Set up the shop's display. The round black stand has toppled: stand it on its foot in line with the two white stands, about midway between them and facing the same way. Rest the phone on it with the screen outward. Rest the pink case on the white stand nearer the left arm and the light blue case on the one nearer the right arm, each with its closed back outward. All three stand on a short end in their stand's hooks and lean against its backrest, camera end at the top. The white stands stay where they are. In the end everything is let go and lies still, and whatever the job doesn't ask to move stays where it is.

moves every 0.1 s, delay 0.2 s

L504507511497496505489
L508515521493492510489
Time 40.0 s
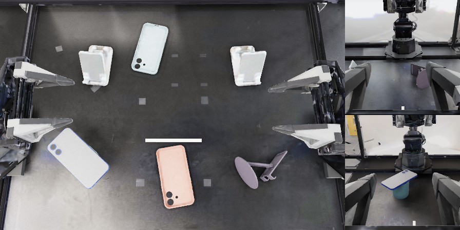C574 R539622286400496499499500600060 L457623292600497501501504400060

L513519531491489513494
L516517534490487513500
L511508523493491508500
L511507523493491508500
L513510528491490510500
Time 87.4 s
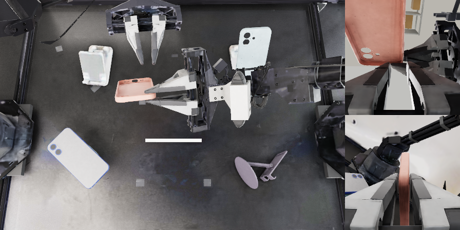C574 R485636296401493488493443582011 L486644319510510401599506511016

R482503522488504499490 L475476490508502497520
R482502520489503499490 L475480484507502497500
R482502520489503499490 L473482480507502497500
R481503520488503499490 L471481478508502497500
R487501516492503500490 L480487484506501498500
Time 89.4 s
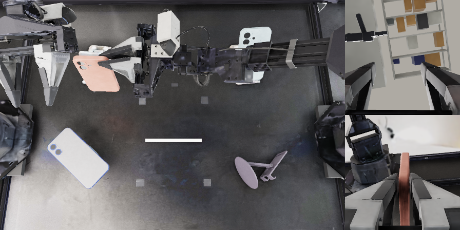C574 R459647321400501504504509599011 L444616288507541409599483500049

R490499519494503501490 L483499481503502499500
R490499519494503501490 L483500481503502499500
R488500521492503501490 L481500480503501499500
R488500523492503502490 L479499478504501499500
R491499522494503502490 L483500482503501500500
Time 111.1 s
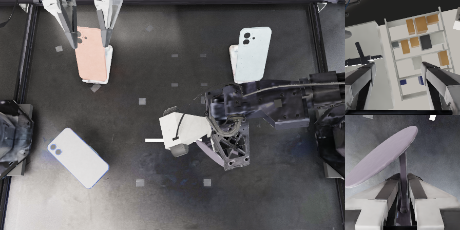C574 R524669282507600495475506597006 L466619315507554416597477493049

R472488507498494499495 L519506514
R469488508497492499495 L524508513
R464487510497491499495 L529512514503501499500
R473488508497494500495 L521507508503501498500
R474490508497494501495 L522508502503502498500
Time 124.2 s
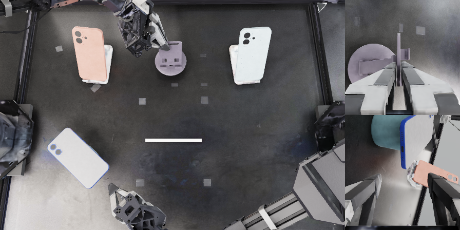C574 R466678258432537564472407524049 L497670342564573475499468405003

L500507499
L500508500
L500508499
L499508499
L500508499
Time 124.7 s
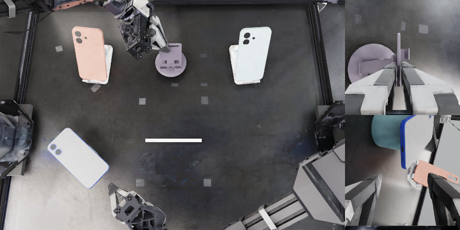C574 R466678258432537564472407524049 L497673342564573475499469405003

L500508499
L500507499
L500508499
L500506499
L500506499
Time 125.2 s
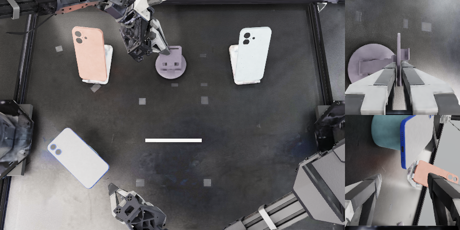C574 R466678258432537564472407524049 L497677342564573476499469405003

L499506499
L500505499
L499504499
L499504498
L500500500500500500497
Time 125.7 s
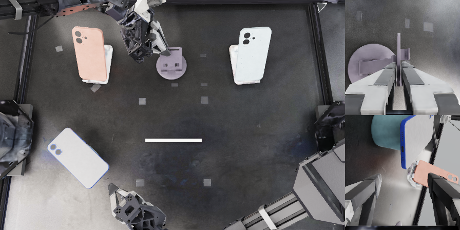C574 R466678258432537564472407524049 L497678342565572476500468405003

hold
hold
hold
L500501500500500500523
L500501500500500500523
L500500500500500500516
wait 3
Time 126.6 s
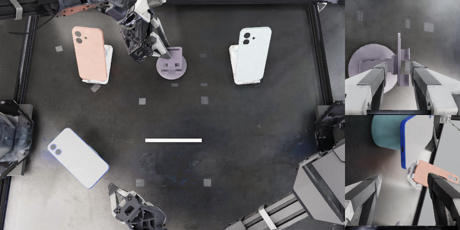C574 R466678258432537564472407524049 L497678342565572476500469405025

hold
L491491503
L482483505499500500500
L475471509500500500525
L474464512501500499525
L483473507501500499514
L492486501
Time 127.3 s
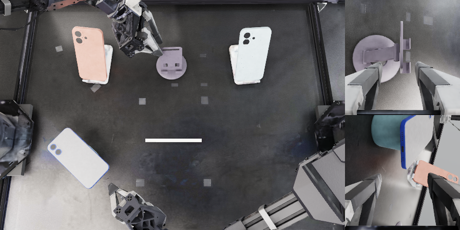C574 R466678258432537564472407524049 L491674344564573475500468405042

L498493498
L500494497
L501494497
L501494498
L501495498
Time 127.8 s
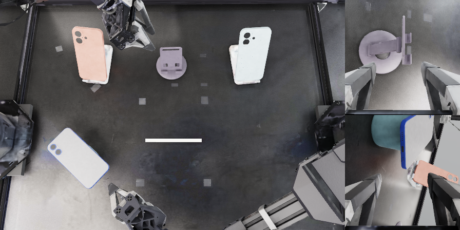C574 R466678258432537564472407524049 L488670346565572476500468405049

L501497498
L501499498
hold
hold
hold
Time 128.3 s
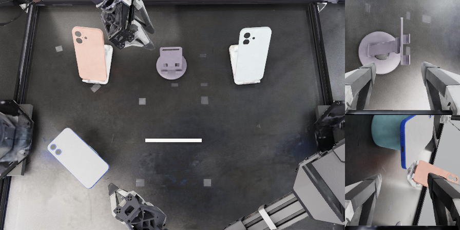C574 R466678258432537564472407524049 L488669346565572476500468405049

hold
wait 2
R492504507504501505495
R484508513507501509495
R478509517509501511500
R477507518509501511500
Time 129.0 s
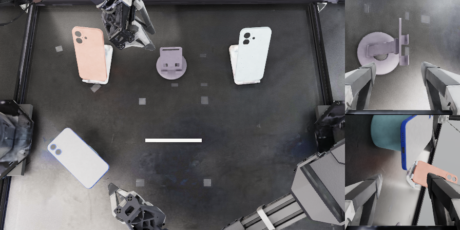C574 R465680259431533565475406522046 L488669346565572476500468405049

R483502513507501508500
R485499509506500507500
R485496508506500508500
R487497507506500508500
R488497508505500507500
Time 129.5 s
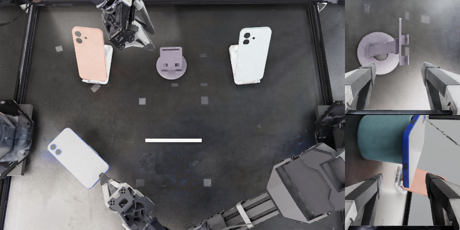C574 R458684265429517568486402511045 L488669346565572476500468405049

R489496507505500506500
R490495506504500506500
R491495503504500506500
R491494503502500505500
R491494505501500503500
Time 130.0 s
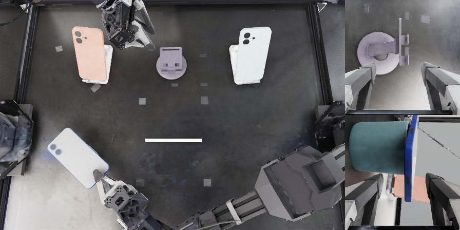C574 R454685268428507569493400503045 L488669346565572476500468405049

R494494504
R496494502
R497494501
R497494499
R498495499
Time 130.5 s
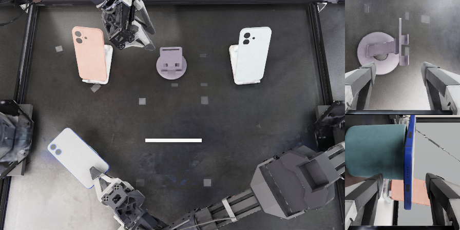C574 R452684270428504569496400501045 L488669346565572476500468405049

R498495500
R498496500
R499497500
hold
hold
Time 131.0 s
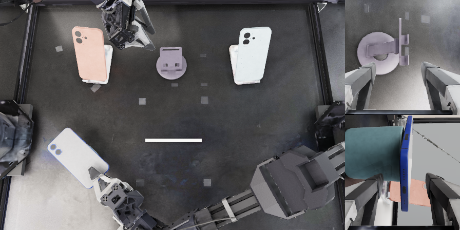C574 R451684269428503569497400501045 L488669346565572476500468405049

hold
R500499501500500500460
R500499501500500500460
R500499500500500500470
R499499500500500500490
R501501500499500500492
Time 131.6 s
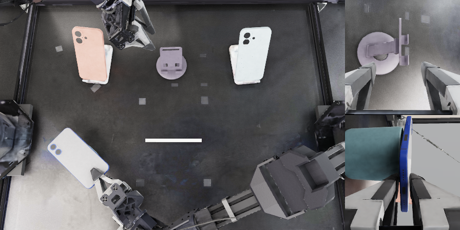C574 R451683269427503569497400501010 L488669346565572476500468405049

R501501500499500500492
R501501499499500500492
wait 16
R500492501
R500482499501500499492
R501468499500499502492
R502455498498498507492
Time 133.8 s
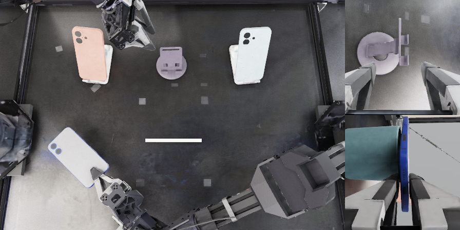C574 R451682270428503569497400501009 L488669346565572476500468405049

R500453498498498509492
R503447497498496514492
R508446497497494519492
R506453497498495516492
R508454497499494517492
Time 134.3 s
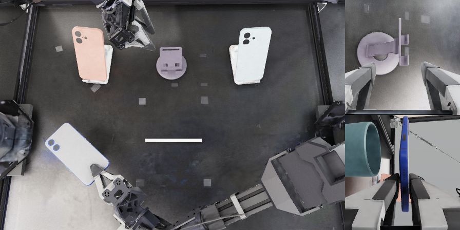C574 R454673271426502568504400506009 L488669346565572476500468405049

R512454497499493520492
R515452498498492523492 L494488493502505498500
R517452499497491523492 L489476484504511495500
R516458500498492521492 L485468479506514493500
R515461500498492519492 L483466480507513493500
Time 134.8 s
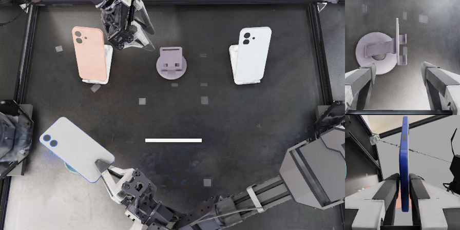C574 R459660271422487562528405514009 L488667344565572474496469405049

R513467500499493517492 L485471483506511494500
R513467501499493516492 L484471484506510493500
R514469502499493516492 L483471483507511493500
R514470501499494516492 L484471484507510493500
R515470500499493516492 L483471484507510493500
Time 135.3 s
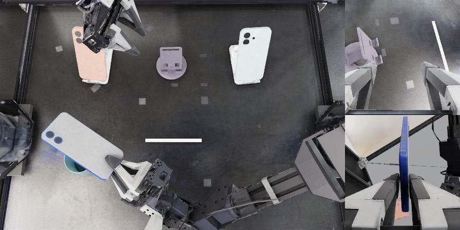C574 R465650271421472555546415523009 L482652334566568468474481405049

R516470501499492517492 L482471483507511493500
R516471502499493516492 L483473484506510493500
R516472502499493515492 L483474484506510493500
R517473502498492516492 L483474483506510493500
R516474501498493515492 L485476483506509494500
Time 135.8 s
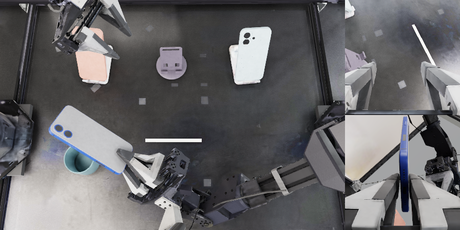C574 R472642273423459549560427532009 L475638325568564464456496410049

R517475501499492514492 L485475482506509493500
R517476501499491514492 L484475481506510493500
R516477500499492514492 L486477482505510493500
R517478501499492513492 L486477481506510493500
R518478501498491514492 L486476480507510492500
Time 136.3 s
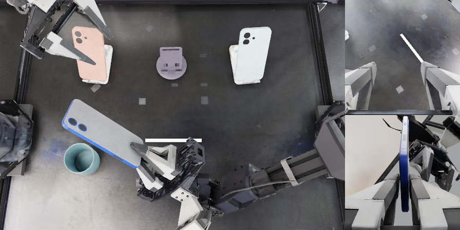C574 R479635274427447543568440543009 L468625316569560460443512419049

R516480501499492512492 L488477482506509493500
R510485500500495508492 L490477481506509492500
R505491498501498505492 L491476479507510491500
R502493497501499503492 L493477480507510492500
R501494497501499503492 L496480482506508493500
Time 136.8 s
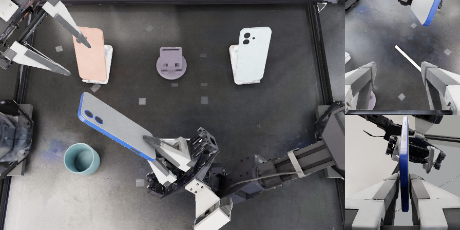C574 R485629275430439538571452551009 L461615306570557457434528430049

R501494497 L498483485505507493500
R501494497 L499485487504506494500
R500495498 L501489490503505495500
R500496498 L504493492502503497500
R500497499 L506496493501503497500
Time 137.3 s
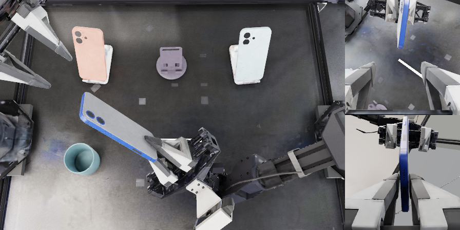C574 R485629275431438537571452552009 L457607297570554454430542442049

R500497500 L508497494501502498500
R499498500 L508498496501502498500
L508499496
L508500497501501499500
L507500498501501499500
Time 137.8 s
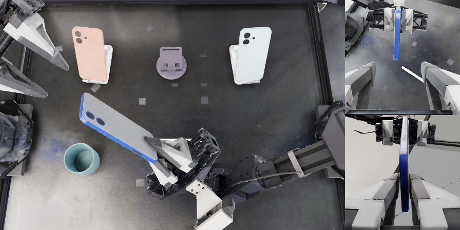C574 R485628274432437537572453552009 L458605293571553453430547447049

L506502500
L506502502
L506503504
L505503504
L506503504
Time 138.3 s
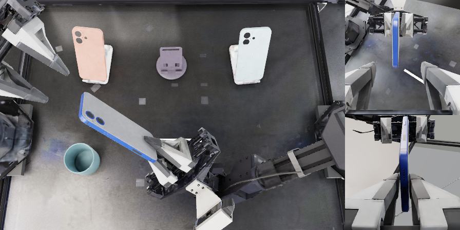C574 R485628275432437537572453552009 L458604291571552453430549449049

L506503504
L505502503
L503500502
L502499501
hold
hold
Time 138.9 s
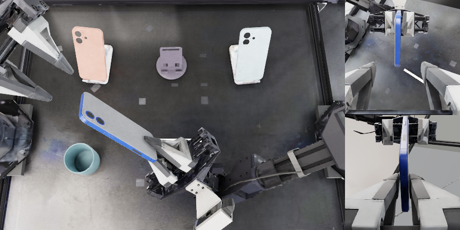C574 R485628275432437537572453552009 L460604291571552452429548448049

hold
L509503493500500499495
L517507488500500499495
L519510485501500499500
L512510490
L509512493
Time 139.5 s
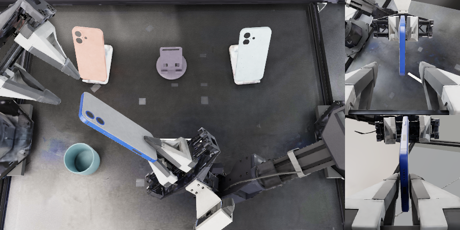C574 R485628275432437537572453552009 L464604289572551452430551449045

L507513495499499503500
L507514494499499503500
L506513494499499503500
L504511496
L503512497499500503500
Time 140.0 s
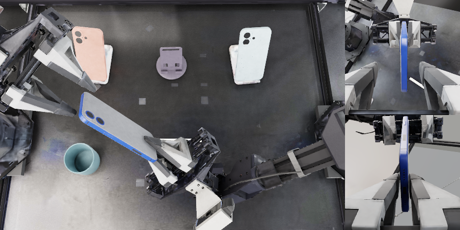C574 R485628275432437537572453552009 L468607286572551453430551450045

L503511497
L503512496499500503500
L502510496
L500509498
L499508500
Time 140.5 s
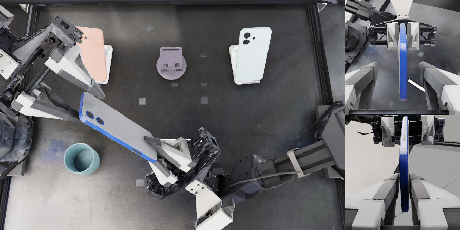C574 R485628275432437537572453552009 L471609284571552452430550450045

L499507501
L498506501
L498506501
L498504500
L499502500
